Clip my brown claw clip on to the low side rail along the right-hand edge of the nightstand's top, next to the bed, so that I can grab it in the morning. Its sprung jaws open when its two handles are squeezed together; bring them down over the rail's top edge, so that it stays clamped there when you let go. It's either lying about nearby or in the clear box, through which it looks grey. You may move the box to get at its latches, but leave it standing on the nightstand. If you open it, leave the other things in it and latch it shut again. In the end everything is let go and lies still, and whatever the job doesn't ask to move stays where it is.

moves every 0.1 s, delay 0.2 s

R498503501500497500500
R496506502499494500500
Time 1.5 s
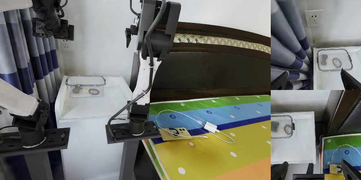C526 R507530431487588545596500527092 L421528409475555580596502528092

R488514506499485500500
R482521510499477500500
R474532513498467500500
R467537514497459500500
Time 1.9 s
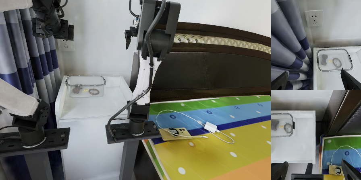C526 R506533432485589543594500533092 L421528409475555580596502528092

R461540515498453501500
R459542516499449502500
R458543515501447503494
R458543514502447505494
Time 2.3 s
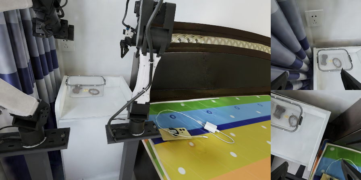C526 R498546438472591530576502564092 L421528409475555580596502528092

R457542514503447507491
R457542514504447510494
R457541516505448512489
R457537520508449515492
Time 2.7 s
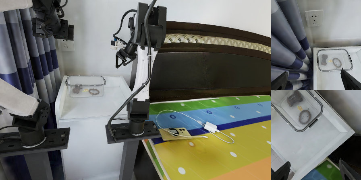C526 R486565443459591505530509595081 L421528409475555580596502528092

R460533520510455516491
R464532517510460516494
R473529512509472513500
R480526510508482510500
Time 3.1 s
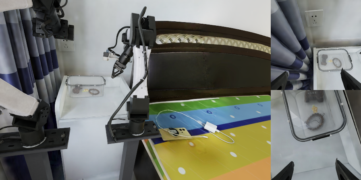C526 R477580447452586486490510599070 L421528409475555580596502528092

R486516506506490507500
R490513499502494505500
R491510497499496504500
R492506497499497504500
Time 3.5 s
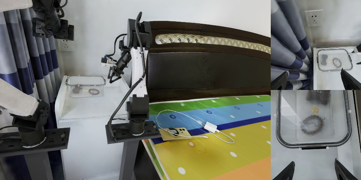C526 R473588451449584484472501596068 L421528409475555580596502528092

R492504497499497503500
R493502497499497503500
R493502497499498503500
R493502498499498503500
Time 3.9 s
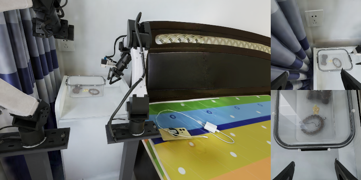C526 R473589450449584483471501596068 L421528409475555580596502528092

R494502498499498503500
R496502499
R498500500
hold
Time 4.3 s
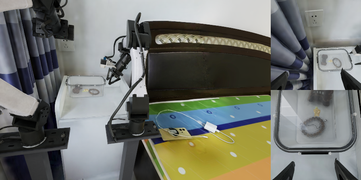C526 R471590450447583482469501595068 L421528409475555580596502528092

hold
hold
hold
R498504499
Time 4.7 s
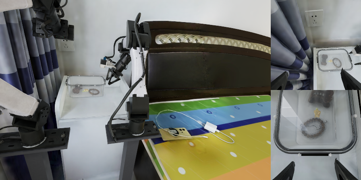C526 R471590450446582481468501595068 L421528409475555580596502528092

R495508499
R491511496499500499495
R489512493498501499495
R490509493498502499494
R492506494497502499500
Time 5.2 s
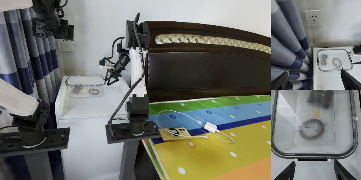C526 R469592450446582482467498594065 L421528409475555580596502528092

R496502496497502499500
R497501497
R499501498
R499501498
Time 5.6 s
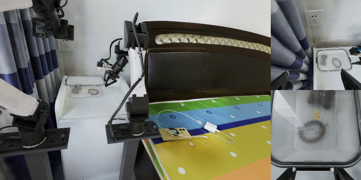C526 R466593449446582482467500594061 L421528409475555580596502528092

R499501498499501500490
R499501498499501500490
R499501498499501500495
hold
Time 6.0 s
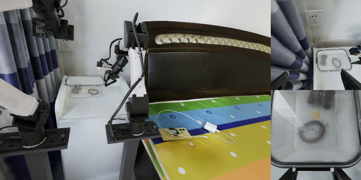C526 R466594448447582481467500595051 L421528409475555580596502528092

hold
hold
R500499500500500500460
R500499500500500500460
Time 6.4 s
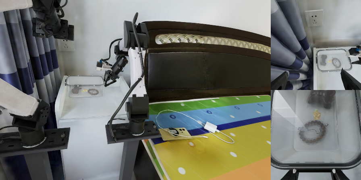C526 R466594448447582481468501595051 L421528409475555580596502528092

R500499500500500500460
R500499500500500500460
R500499500500500500460
hold
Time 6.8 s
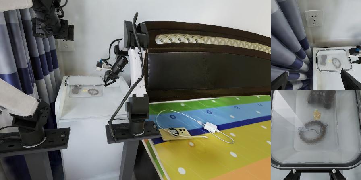C526 R466594448447582481468501595045 L421528409475555580596502528092

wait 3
R502499501502500497490
R505499502503500494490
R512498504505500485490
R519498506508500477490
R525497510511500470490
R531496512513500466490
R533495513513501466490
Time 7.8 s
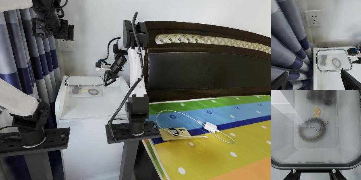C526 R467594448454587483468501595045 L421528409475555580596502528092

R535495514513502467490
R534494514511503473490
R534494515509503478490
R530494513507503484490
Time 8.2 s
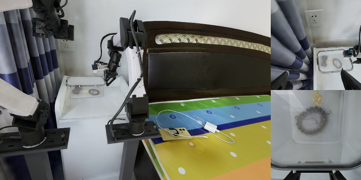C526 R470593449477597490465501594045 L421528409475555580596502528092

R526495512506503488490
R522495511506503490490
R520495510505503491490
R520495510505503492490
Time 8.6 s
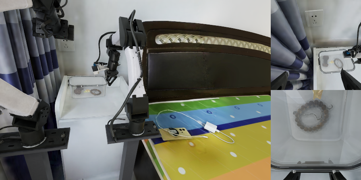C526 R472593450486599493465502594045 L421528409475555580596502528092

R518495509505503492490
R517495509504503493490
R514495508504502495490
R508496506503501497490
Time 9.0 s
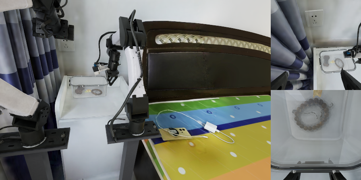C526 R474593450490599495466501594045 L421528409475555580596502528092

R502496503
R498496501
R496497501
R496497500
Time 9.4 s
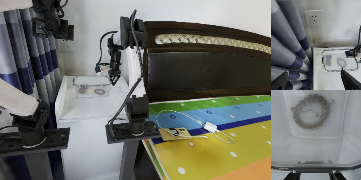C526 R478593452495600497468501595045 L421528409475555580596502528092

R496497500
R496497500
R496497500
R496498500
R497499500
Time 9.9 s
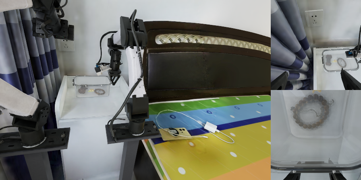C526 R478592452495600498468501595045 L421528409475555580596502528092

R497499500
R498499500
R498499500
R498499500
R498499500
R498499500
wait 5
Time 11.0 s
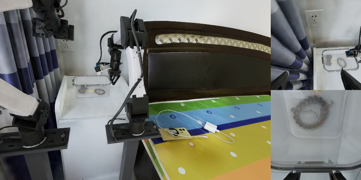C526 R478592452494600498468500595045 L421528409475555580596502528092

R498495500501500497490
R497490499502499495490
R492486498502499494490
R488484495502499494490
R486485495500500500490
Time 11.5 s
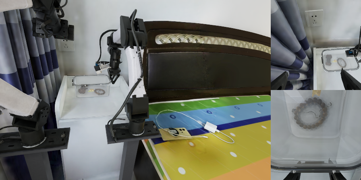C526 R477590452495600498467500594045 L421528409475555580596502528092

R485487494498500506490
R487491495494501517490
R487493495491501525490
R488493494488500531490
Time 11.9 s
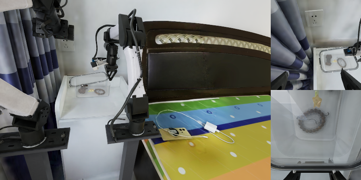C526 R472584450493600498466500594045 L421528409475555580596502528092

R488493493487500533490
R486488492487498534490
R486484492487498533490
R490475489489498529490
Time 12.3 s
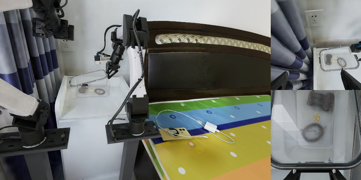C526 R470580450462592488469499595045 L421528409475555580596502528092

R494467490492498524490
R504478471494498517490
R512489456498499511490
R520497438499500507490
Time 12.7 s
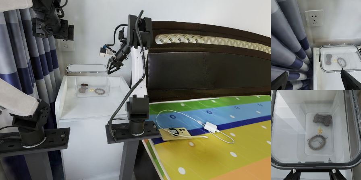C526 R470572446444580480468502595045 L421528409475555580596502528092

R523500433499500505490
R524505433498500504490
R524509434497500503490
R519527446497500502490
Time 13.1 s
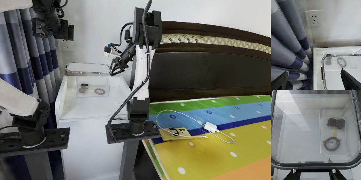C526 R479568424439577481469499595045 L421528409475555580596502528092

R515542457498499500490
R509558473496499499490
R505564482495499497490
R504562487495500494490
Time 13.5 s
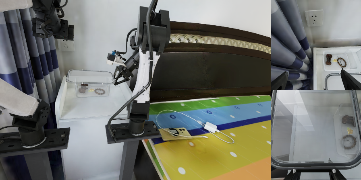C526 R484575412438577484470495595045 L421528409475555580596502528092

R504561485493500490490
R505551483493501484490
R506543482494501480490
R508535483497503474490
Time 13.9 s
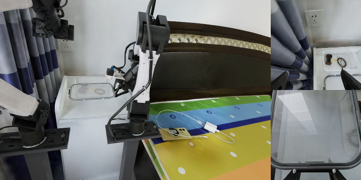C526 R485591413443581489469490595045 L421528409475555580596502528092

R511530486499504469490
R514525488502505466490
R518524491504506464490
R521523491504507465490
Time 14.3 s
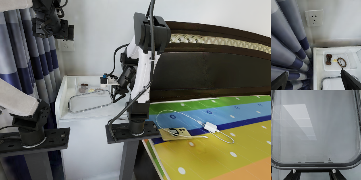C526 R484598412463592492465494594045 L421528409475555580596502528092

R522521492504507468490
R521518494503506474490
R519517495502505479490
R518516494500505484490
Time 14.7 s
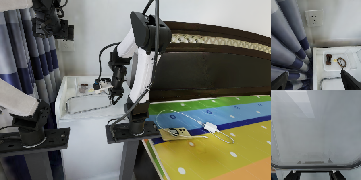C526 R485601411491600501466496594045 L421528409475555580596502528092

R515514494498504488490
R514513493498503491490
R512513493497501492490
R511513492497501493490
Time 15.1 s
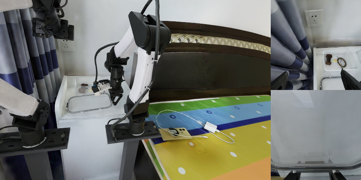C526 R487602411498600504469496595045 L421528409475555580596502528092

R509512492497500494490
R506508493498500496490
R503504496
R501502498
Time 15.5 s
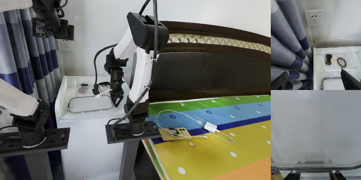C526 R489604410504600502470499595045 L421528409475555580596502528092

hold
hold
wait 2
R500500500499499501526
R500500500499499501526
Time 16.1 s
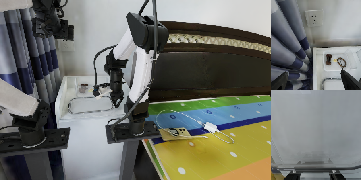C526 R489605409505600501470500595045 L421528409475555580596502528092

R500500500500499501522
hold
hold
hold
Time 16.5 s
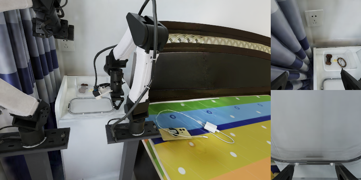C526 R489605409505600501470500595070 L421528409475555580596502528092

R504496502
R508493503
R510479504
R510464505
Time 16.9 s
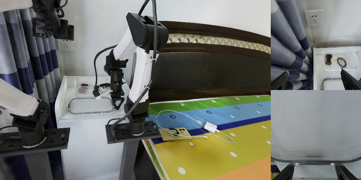C526 R490605410505600501469500595070 L421528409475555580596502528092

R500446513504503503500
R491434521507506505500
R474443528508520507500
R461455532508533509500
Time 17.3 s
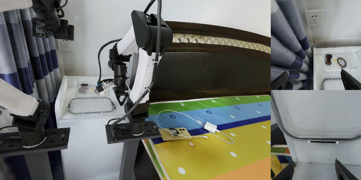C526 R494595408507600497470505595070 L421528409475555580596502528092

R453468532505544510500
R449475528502549511500
R449478527501552512500
R448479526501554512500
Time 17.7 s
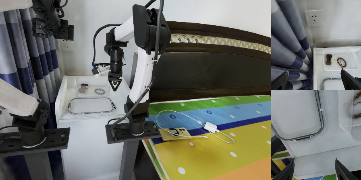C526 R484581418501600504497496600070 L421528409475555580596502528092

R449483526499555513500
R450486526498555513500
R451491526497555514494
R450493527497554514494
